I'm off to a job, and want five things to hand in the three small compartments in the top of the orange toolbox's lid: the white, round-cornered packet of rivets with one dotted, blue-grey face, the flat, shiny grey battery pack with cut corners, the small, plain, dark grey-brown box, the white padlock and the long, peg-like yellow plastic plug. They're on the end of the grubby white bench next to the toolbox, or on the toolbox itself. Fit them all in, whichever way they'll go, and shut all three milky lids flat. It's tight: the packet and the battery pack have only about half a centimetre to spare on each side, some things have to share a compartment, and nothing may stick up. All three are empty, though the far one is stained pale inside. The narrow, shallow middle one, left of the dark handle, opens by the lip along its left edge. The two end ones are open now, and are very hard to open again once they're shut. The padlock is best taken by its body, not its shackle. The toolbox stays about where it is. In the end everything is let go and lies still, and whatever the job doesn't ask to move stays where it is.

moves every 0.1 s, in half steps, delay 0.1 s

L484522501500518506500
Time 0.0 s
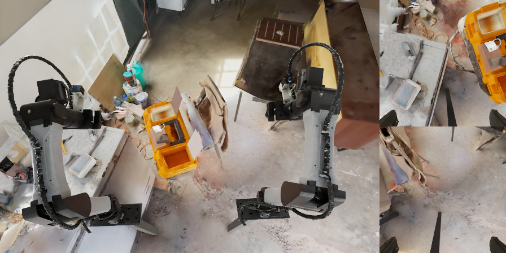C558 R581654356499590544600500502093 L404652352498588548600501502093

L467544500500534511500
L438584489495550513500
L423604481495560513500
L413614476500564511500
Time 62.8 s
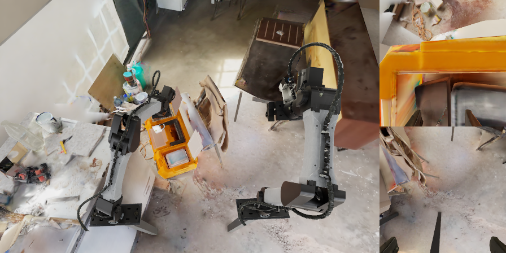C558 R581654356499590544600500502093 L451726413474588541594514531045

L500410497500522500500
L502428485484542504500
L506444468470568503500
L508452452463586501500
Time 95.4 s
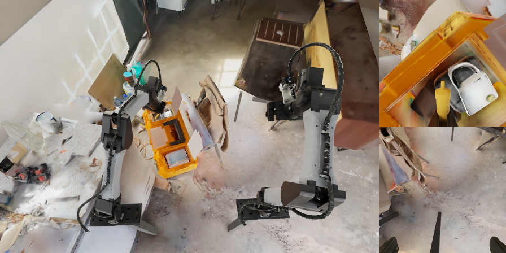C558 R581654356499590544600500502093 L453723415509595530593503462009

L500474508507500499491
L501478504
L503488500
hold
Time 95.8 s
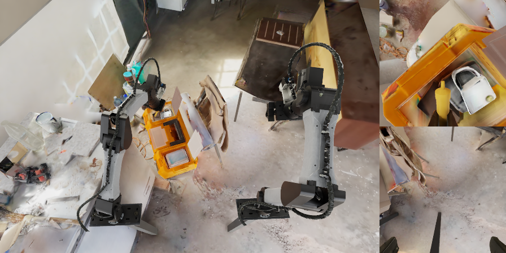C558 R581654356499590544600500502093 L453718416509594534593504462009

L502508496
L500510494
L500510494
L500510494
L500510494
L500510494
L500510494
L500510494
L500510494
L500508497
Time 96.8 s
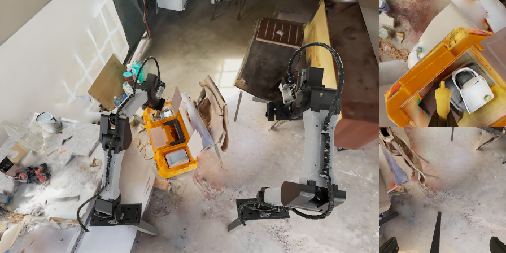C558 R581654356499590544600500502093 L453718416509594534593504462009

L500506497
L500506497
L500506497
L499522496496500501491
L497536494491500502491
L499534496491500502491
L499544493490500504491
L499546493491500502491
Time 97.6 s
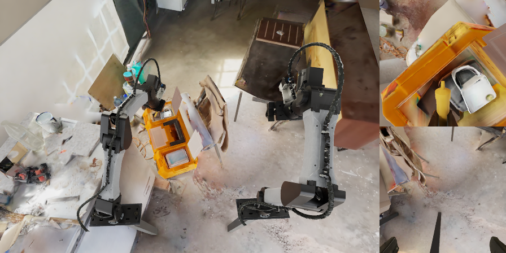C558 R581654356499590544600500502093 L452721415509595531593504462009

L499542496491500502491
L500534497493500501491
L500536497493500501491
L500534497493500501491
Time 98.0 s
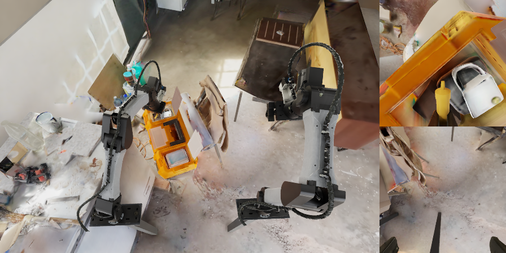C558 R581654356499590544600500502093 L452724414508595529593504462009

L500532497494500503491
L499528499
L499528499
L500530497494500500491
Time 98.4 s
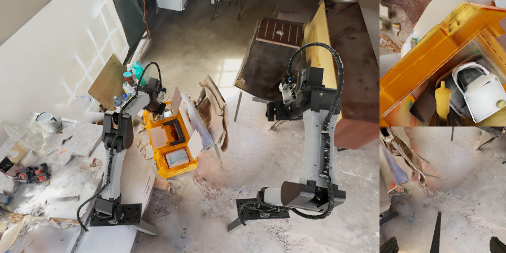C558 R581654356499590544600500502093 L452726414508596527593503462009

L500530497
L500530497
L499526499
L500524500
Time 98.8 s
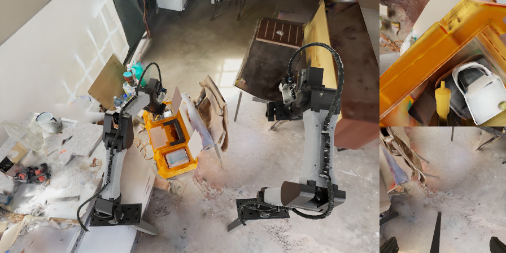C558 R581654356499590544600500502093 L452727414507596527593503462009

L500522500
L500522500
L500518500
L500506503
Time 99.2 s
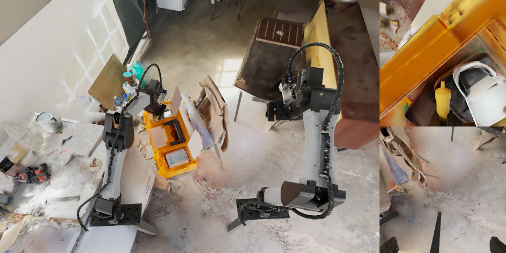C558 R581654356499590544600500502093 L452730413507597524592503462009

L501496504
L500496506
L501496504
L501496504
L501496504
L501496504
L501498501
hold
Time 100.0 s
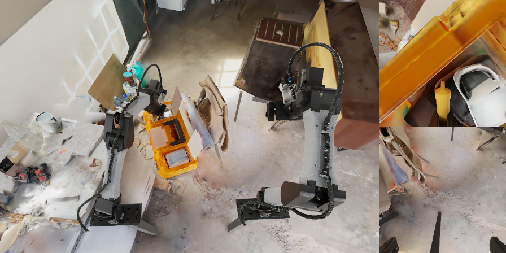C558 R581654356499590544600500502093 L452730414507596525593503462009

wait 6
L500502497499500501514
L500504497499500501509
L500502497499500501507
hold
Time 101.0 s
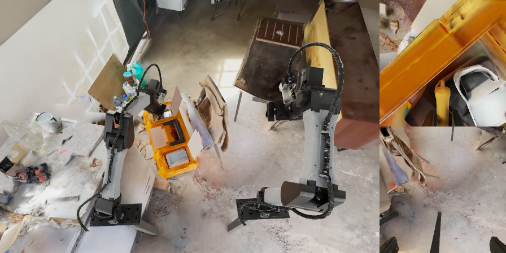C558 R581654356499590544600500502093 L452730414508596526593503462018

L500502497
L500502497
hold
L500472503506500500500
L502442509511500498500
L503402521521496497500
L506364533531492496500
L520324519556474492500
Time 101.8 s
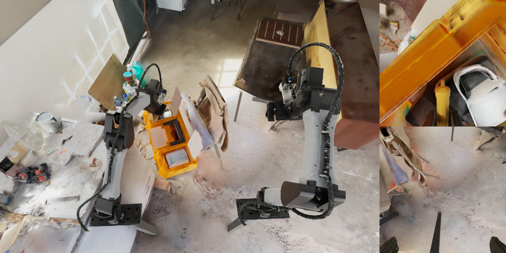C558 R581654356499590544600500502093 L452728414508596527593503463018

L535298503577456489500
L549326468586448481500
L565356462592444473500
L548422472573454473500
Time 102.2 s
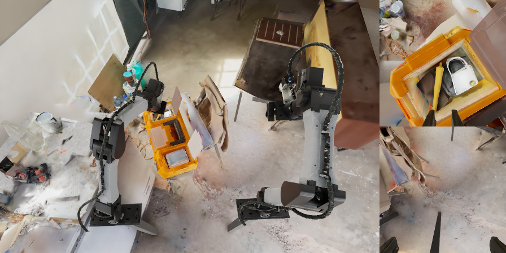C558 R581654356499590544600500502093 L456709407503586550597509479018

L523470487552464477500
L504470516538474482500
L490456525530480486500
L499436531527486488500
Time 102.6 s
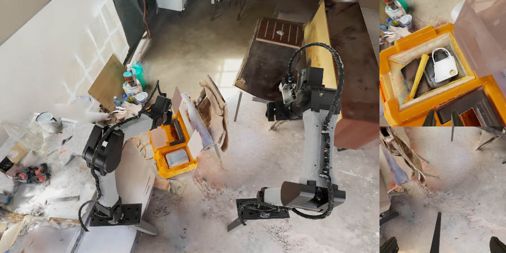C558 R581654356499590544600500502093 L462711399501576564600505493018

L499438525524490491500
L498446518519492494500
L498448515517494495500
L500454511514496495500
